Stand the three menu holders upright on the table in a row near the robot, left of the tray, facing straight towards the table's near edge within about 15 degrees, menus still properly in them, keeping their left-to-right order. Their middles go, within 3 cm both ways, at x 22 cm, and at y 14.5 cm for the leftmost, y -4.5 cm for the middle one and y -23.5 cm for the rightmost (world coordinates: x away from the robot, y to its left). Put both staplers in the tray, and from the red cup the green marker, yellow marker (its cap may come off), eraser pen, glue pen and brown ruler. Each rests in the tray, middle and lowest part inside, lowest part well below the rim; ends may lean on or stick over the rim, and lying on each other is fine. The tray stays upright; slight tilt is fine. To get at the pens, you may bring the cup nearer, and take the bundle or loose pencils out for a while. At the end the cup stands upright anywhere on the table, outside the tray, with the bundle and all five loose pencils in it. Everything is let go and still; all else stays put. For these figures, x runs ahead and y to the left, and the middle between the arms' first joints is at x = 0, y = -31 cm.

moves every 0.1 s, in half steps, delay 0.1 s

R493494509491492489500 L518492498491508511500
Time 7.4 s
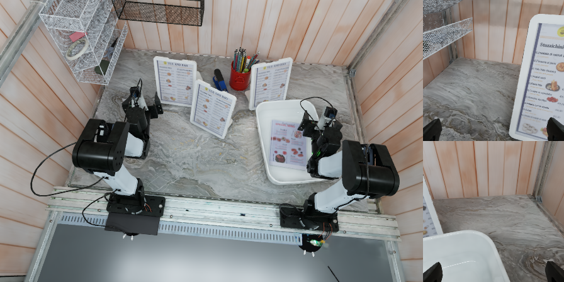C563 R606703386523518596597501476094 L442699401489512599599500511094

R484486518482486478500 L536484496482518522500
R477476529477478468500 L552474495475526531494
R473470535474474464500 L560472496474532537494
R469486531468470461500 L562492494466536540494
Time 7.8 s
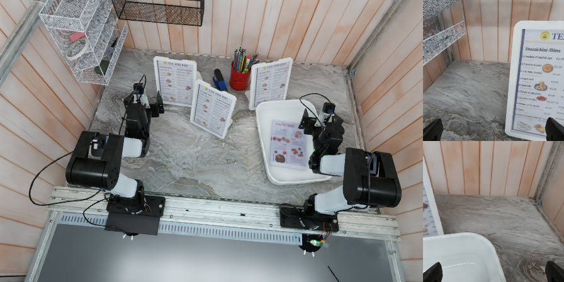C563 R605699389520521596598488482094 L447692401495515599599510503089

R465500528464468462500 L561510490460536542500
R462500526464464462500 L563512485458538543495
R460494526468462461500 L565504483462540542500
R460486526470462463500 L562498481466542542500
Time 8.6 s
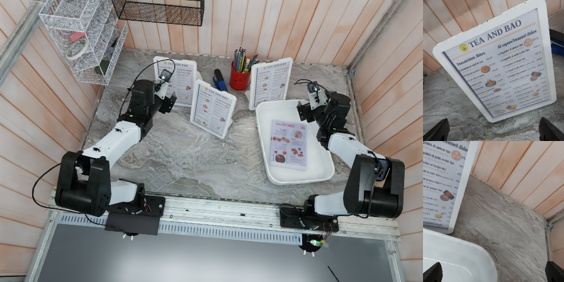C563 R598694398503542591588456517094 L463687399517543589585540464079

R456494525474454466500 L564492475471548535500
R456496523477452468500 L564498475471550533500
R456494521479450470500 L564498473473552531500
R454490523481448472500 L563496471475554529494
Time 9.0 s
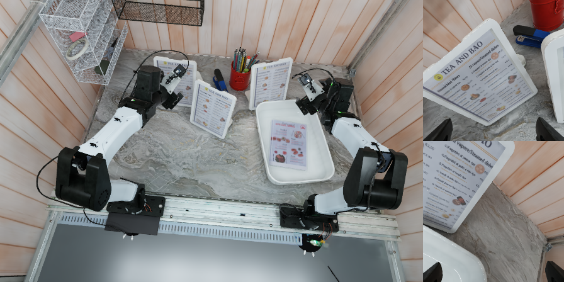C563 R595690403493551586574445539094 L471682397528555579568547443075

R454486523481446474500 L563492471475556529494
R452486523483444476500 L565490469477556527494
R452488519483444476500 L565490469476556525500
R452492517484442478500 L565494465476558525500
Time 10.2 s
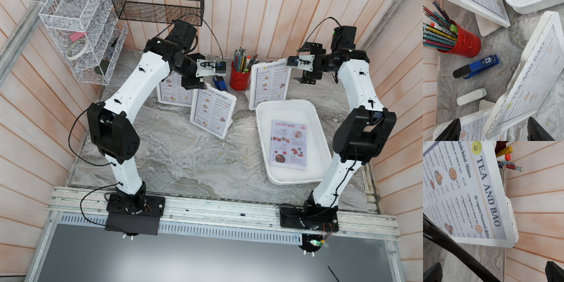C563 R584679424460568561505435576094 L498671396547582532491541409060

R471516489488458499500 L533516450477542508500
R472516487486462499500 L527518453477538506500
R478508502490464501500 L536512462478538504500
R481514492488472503500 L530514463480530504500
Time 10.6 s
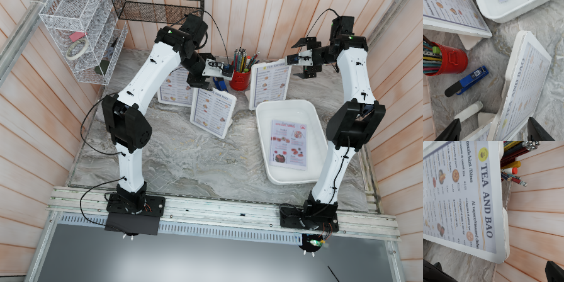C563 R582679429452571552485435575094 L505672394548586517470535411060

R483520476484480506500 L524514461480526504500
R483518470484486506500 L520510462482524502500
R485510475489490507500 L521508466484522500500
R488508481491494507500 L521512466484522500500
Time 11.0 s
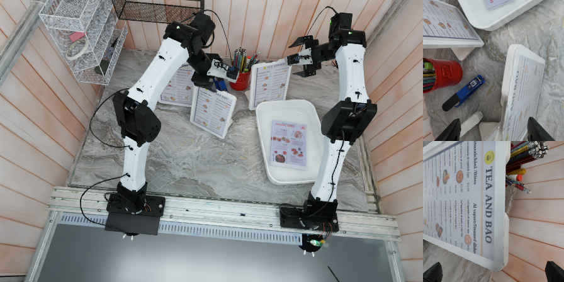C563 R581680428449572546480437575094 L508673393548587510461532414060

R488508485491496507500 L521512468482520500500
R489508487493496507500 L523510469484520500500
R491508489492496505500 L517510470484516500500
R495506492496498504500 L509510467484512500500
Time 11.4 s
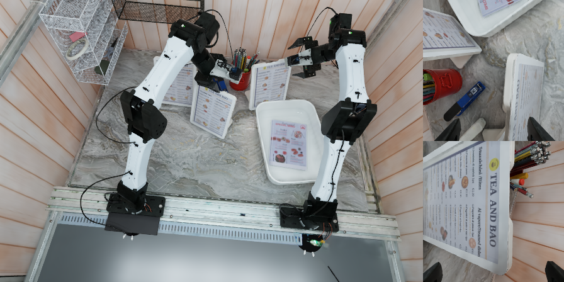C563 R580680427447572544480439576094 L510673393548587506455530416060

R498504496 L505506469486510499500
L505504473488508499500
R500496500 L505504475488506499500
R500496500 L508506477488506497500
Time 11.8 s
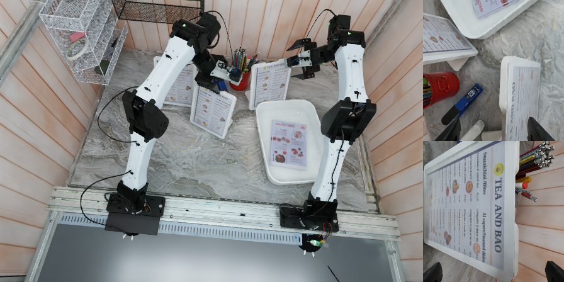C563 R579682426445572542480440577094 L510673392548588503453529417060

R500496500 L506506479488504499500
R502490502 L505504485492504499500
R502486502 L501502492
R500484500
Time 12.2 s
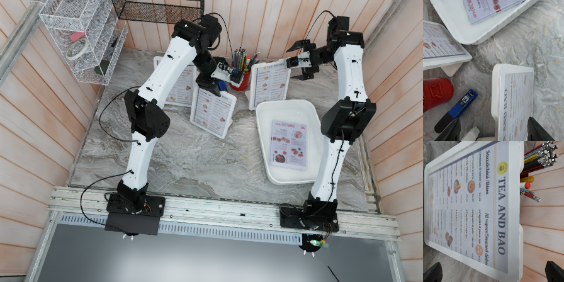C563 R579683426445573541480441578094 L511674389548588497451525416060

R500484500
R500486500
R502486500
R502486500
R502488500
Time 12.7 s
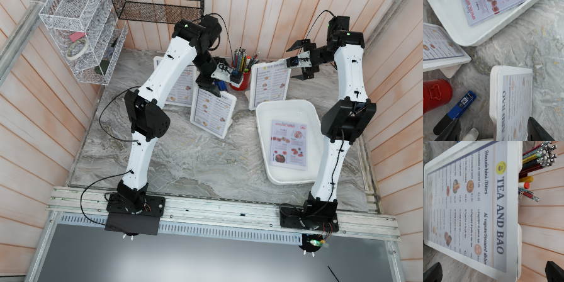C563 R579682426445572542480440577094 L511674389549587497451525416060

R500492498
hold
hold
R502508500 L498496502
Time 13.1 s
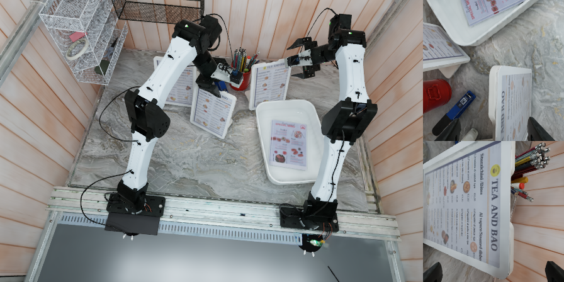C563 R579680426445572544480438576094 L511675389548588497451524416060

R502512500 L500496502
R500510500 L500496502
R500510500 L500496502
R500510500 L500496502
R502510500 L500496502
R500510500 L500496502
R500506502
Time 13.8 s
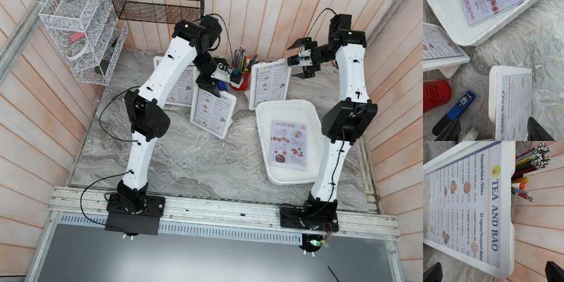C563 R579681426445572543480439577094 L511674389548587497451524416060

R500504502
R502502502
R502504502
hold
R492506499490512497493
R484510498479526496493
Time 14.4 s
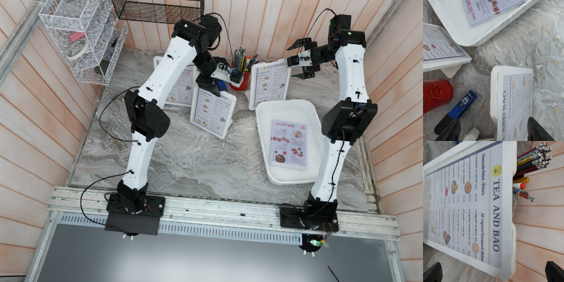C563 R580681426446572543481440578092 L511674389549587497451525417060

R472528505479526496494
R459542512482522498500
R460550520490514497500 L509520491496502504500
R469548527496510498500 L518540480493504507500
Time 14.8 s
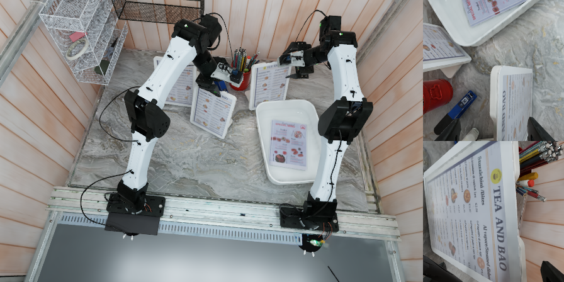C563 R575686426451577541488448584086 L511674389549587497451525417060

R485526514496506498481 L526558477489504509500
R495508494492504497481 L530562483491502509500
R501500470486502497472 L530550495497498506500
R503498453481502496481 L526552501497496506500
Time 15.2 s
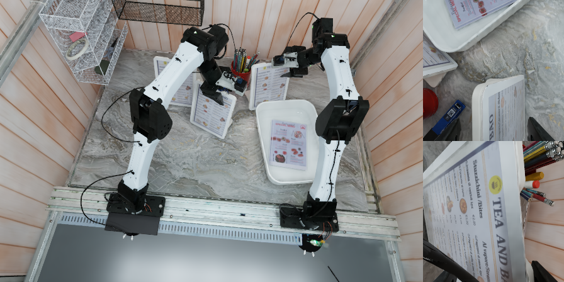C563 R573687427453578541490449586059 L515682385544589490447517417060

R504500439476500497476 L511536491495496507480
R506496423469500495485 L496522480495496507480
R507492415467500495482 L483510468493496509475
R508500419469500495487 L476492458495496507484
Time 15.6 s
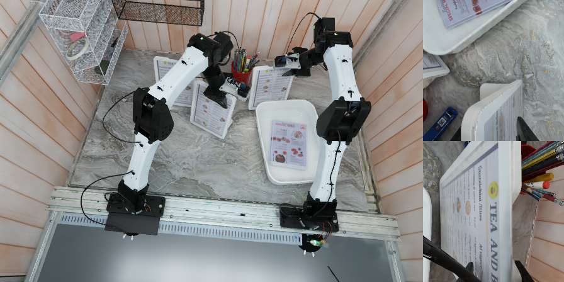C563 R574686420454583533490458590034 L516689383541590485447510416033

R508506421471498495485 L473474451496498504483
R507514429473498495490 L471470449496498504490
R506518443475498495489 L475476454498500502491
R508514457481498496494 L476482458498500502500
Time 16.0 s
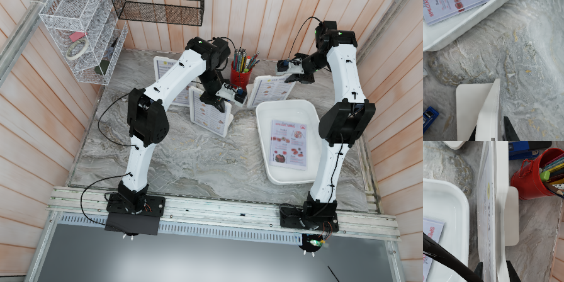C563 R574686409456587522491471595018 L512687376538591482447505415016

R505512471487498495500 L483484470
R504508481492496497500 L490484479
R503506488496496496485 L495484486502500500485
R503506490496496498485 L495484486502500500485
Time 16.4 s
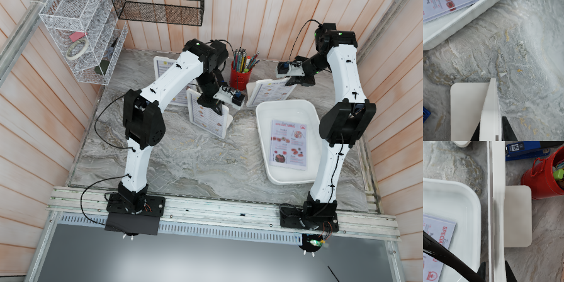C563 R575687406456588518491476597015 L510687374537591481447503415015

R501504492498496498486 L495484486502500500485
R503504492498496498486 L495484486
R501504492498496498486 L495484488
R501488492502498500490 L497468492504498498490
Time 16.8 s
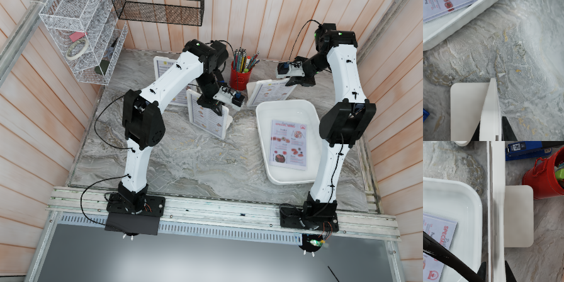C563 R575687406456588518490475596015 L510686372536591480447503415015

R501470492504498500490 L498454498506498495490
R501456494508500501490 L500448502506498495490
R499442494512500501490 L502442504507500493490
R496448500513500505490 L502460504504500496490
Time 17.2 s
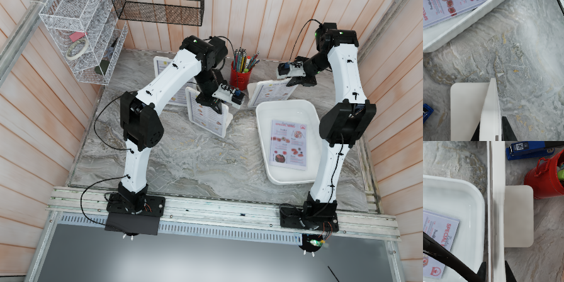C563 R575686405458589517488476596015 L509680372538591483447506415015

R494454505513500505490 L500482502
R492460505513500505490
R491468507511500505490 L500504502
R493470507511500505490 L502504504
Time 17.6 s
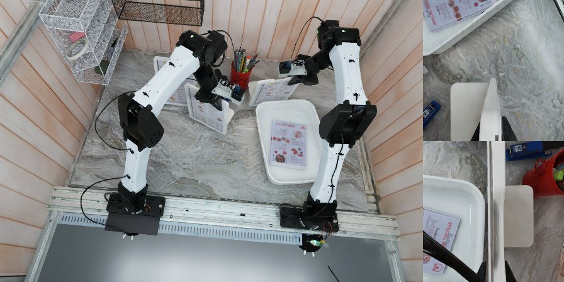C563 R576683405458589518488475596015 L509676371539591484447508415015

R493470507511500507490 L505504506
R493472507511500507490 L505504506
R493474507509500505490 L505506506
R490476505509500505490 L502510504
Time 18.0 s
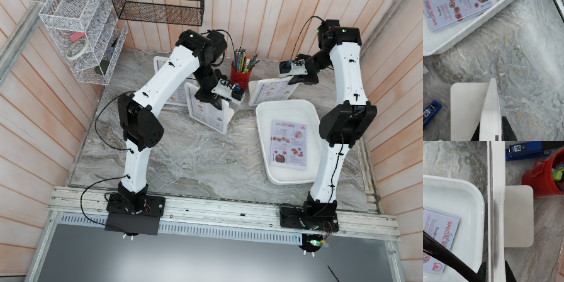C563 R575682405458589519488474596015 L509675372540591485448509415015

R492478503507500505490 L502510504
R496492500 L502508504
R498500500 L502504502
hold
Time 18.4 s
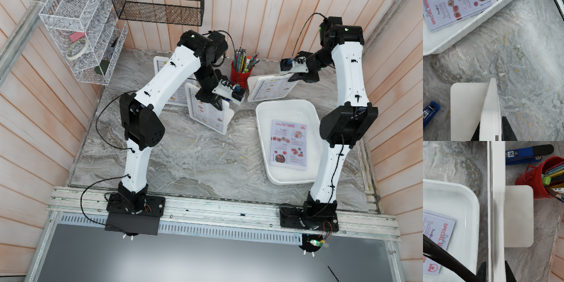C563 R575679405456587522488470595015 L510677372539591484447507415015

R500504500
R500504500
R500504500
R500504500
R500504500
R500504500
R500504500
R502504500
R502504500
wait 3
R502478484504500502490
R503450470509502505490
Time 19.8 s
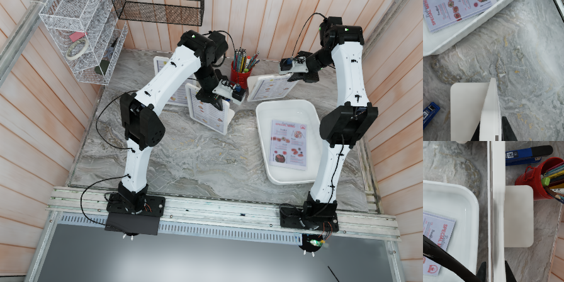C563 R574680405456587522489471595015 L510677372539590483447507415015

R504434463513502507490
R504412459519502508490
R501410456521502510490
R499414454517502510490
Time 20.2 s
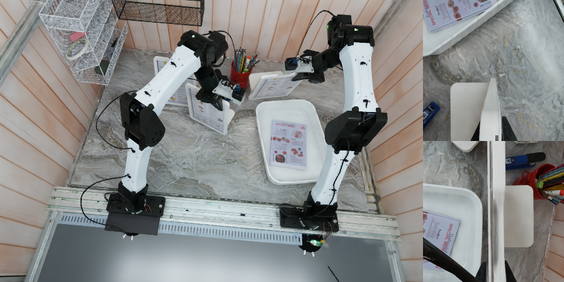C563 R575671400454585527491465593015 L510677372539590483447507415015

R499440468513502509490
R490448463507502509490
R481454452501502510490
R473448436499502512490
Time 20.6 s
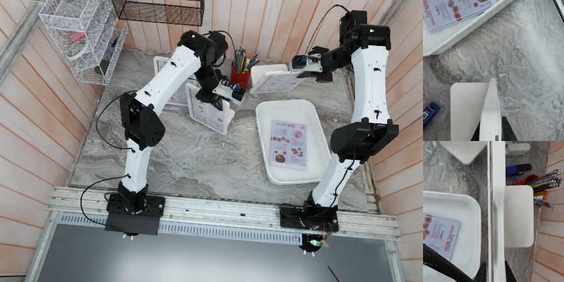C563 R575660392452581533494459591015 L510677372539590483447507415015

R479456450501502510490
R466468445495502511490 L479500490498494500490
R452484443487500511490 L458504480494488503490
R439494434479500510490 L439504472492482503490
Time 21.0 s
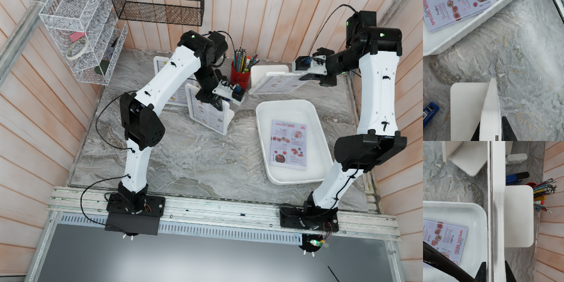C563 R572654383449580533497460592015 L508678370538591481448504415015

R451494451485500510490 L452494483498484500490
R450498449483502508490 L454490483500482498490
R448504447479504506490 L450496479498478498490
R435512440474504505490 L435504471492474501490
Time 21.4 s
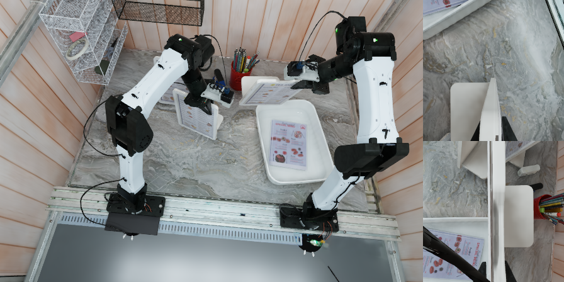C563 R565654375446580526498468595015 L500678367538591482454502411015

R451510457480504504490 L448502479494478501490
R453514459480506500490 L450500481494480501490
R450518463478508498490 L447504475494478501490
R437526456474508497490 L434508465490476501490
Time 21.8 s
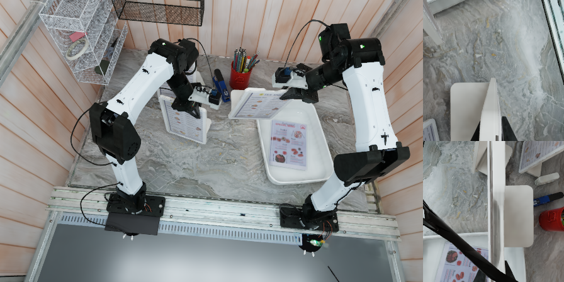C563 R554656366445582515499481598015 L489678363539590482464497407015

R453520469481506496490 L447504473492480501490
R456524478481510494490 L451502475492480501490
R452528483481510494490 L451506471490480501490
R437536478477510492490 L440512462486478501490
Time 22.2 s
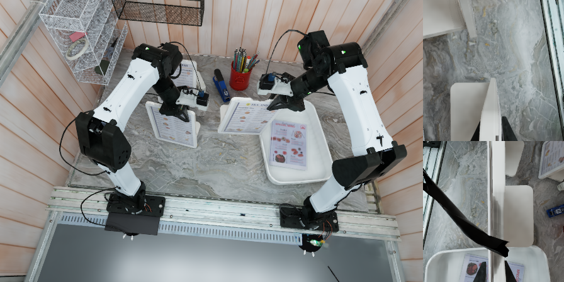C563 R545660359446584505500494600015 L481678359541590484474495404015

R450530483483508494490 L451508469488482501490
R449534493483510492490 L458506468490486501490
R446542500481510490490 L460508468488488501490
R432554499477510488490 L456512464486488501490
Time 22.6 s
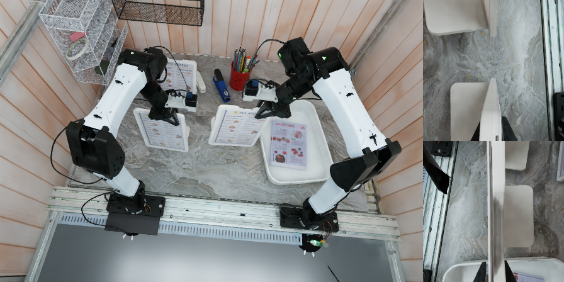C563 R536663354447585498502504600015 L473679356542590485483492402015

R444550504479508490490 L465508469488490501490
R445556508480510486490 L477516472488494501490
R441556510480510486490 L483522474486498503490
R430558507480508484490 L485528473484498504490
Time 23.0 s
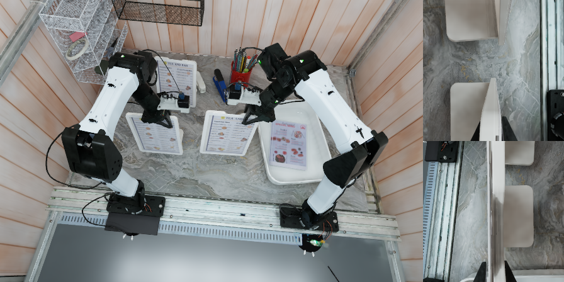C563 R527669352450586489504515599015 L469680354542589485488489401015

R424560506480508484490 L488528479486498505490
R431552509484508486490 L492528483488498505490
R447538512491508487490 L493524487490498505490
R463538512493506491490 L495526488490498505490
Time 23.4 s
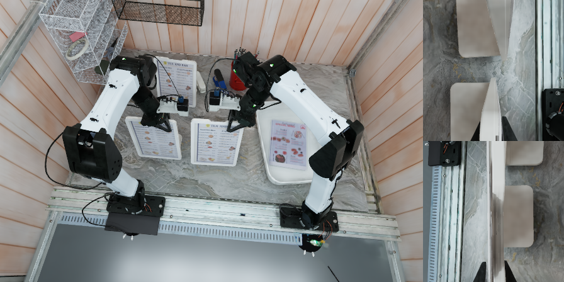C563 R516677351456587479507527596015 L468682353542589482488485402014

R475540513497506492490 L495524490490498505490
R483538512499504492490 L495524492490498505490
R487542507499502492490 L493524493490498505490
R491544507499500492490 L493524493490498505490
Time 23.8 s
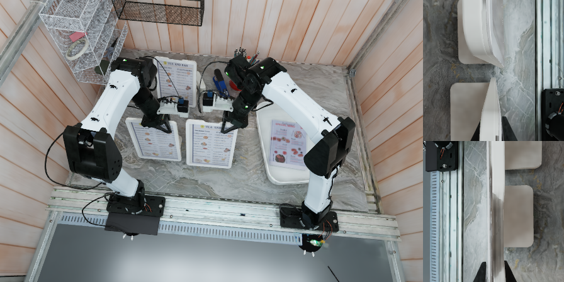C563 R513680351456587479510528596015 L468683353542589481488485402014

R495540507499500492490 L495524492490498505490
R497536508501500494490 L496522496492498505514
R497532508 L496522502494498505505
R497530506 L495522507496498504529
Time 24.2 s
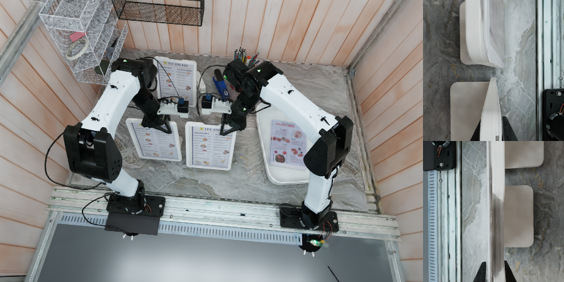C563 R513684351457588478511529595015 L468684353542589481488485402023

R497522506 L495524511497498506521
R497516506 L495524513497498506514
R498512504504498496528 L495524509495498507500
R498512502502498496528 L495522507495498507500
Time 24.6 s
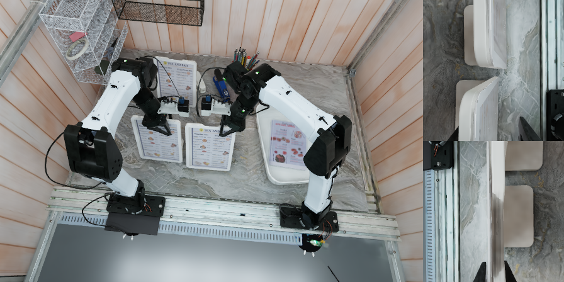C563 R512685352457587479511529595017 L468684354542589483488487402044

R500512502501498494522 L494520503495498507500
R502512500501498494500 L494520501495498507500
R502512500501498494500 L492520501493498507500
R502512502501498494500 L492520501493498507500
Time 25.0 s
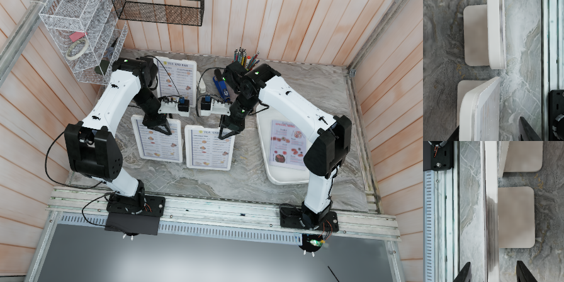C563 R512685351456587479510529595041 L468685355542589483488487402044

R504512504501500494500 L492518501495498507500
R505510506 L494514499496498504500
R502510504 L496508496
R500508504 L498504496
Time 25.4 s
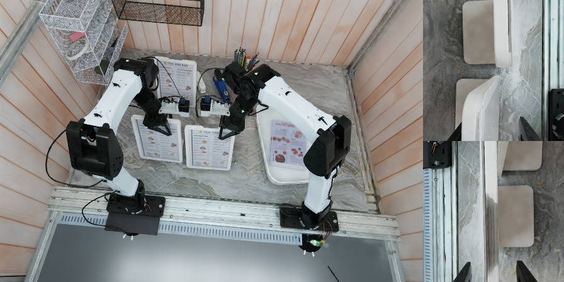C563 R512686352458588480511527596041 L468687355541590482489485402044

R500506502
R498504500
hold
hold
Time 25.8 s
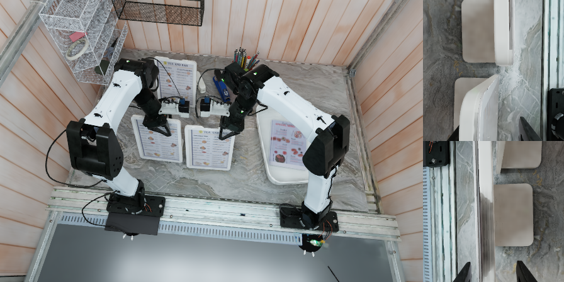C563 R512687352459589479511527596041 L468687355540590481490484402044

hold
R515468508502500504500 L487468507514500495500
R532436517505500508500 L471436515527500489500
R547418541511506511500 L464412524535498486500
R557416560515512510500 L466398524539498486500
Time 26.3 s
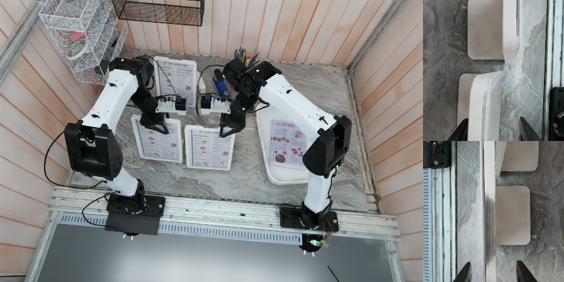C563 R514680355456588484511523597041 L463682358542590490493492401044

R549456569515518508500 L484420518523492490500
R534490573513522507500 L495446515507484493500
R522518574513522505500 L502464516495478494500
R515526583515526507494 L504474522490470497500
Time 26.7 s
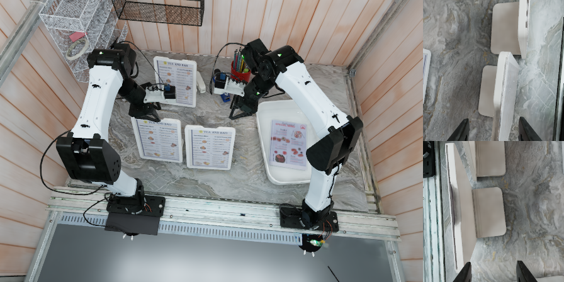C563 R521674366452587494520518596041 L460674361544590502499503400044

R514528593517530508494 L505480526488466497500
R512524593519532508500 L505486526486464499500
R515520601521534510500 L503486526486462501506
R513520603521536510500 L501484530488460503506
